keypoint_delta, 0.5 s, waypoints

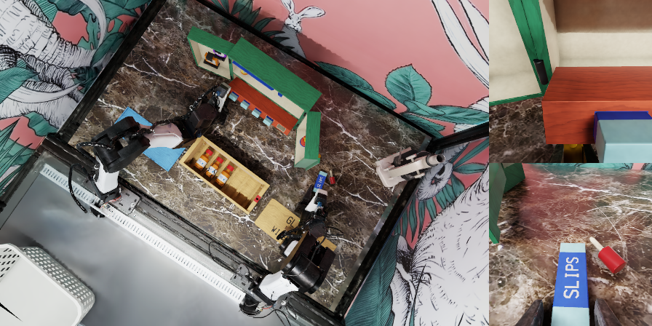R 247 1216 52, 31 36 88, 94 1 -34, 39. L -61 1184 377, 53 46 72, 81 0 -59, 14. Camera 1229, 0 99 12, 100 0 0

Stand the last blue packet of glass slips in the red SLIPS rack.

R497500503517498497502497499 L501507504486504506509503489
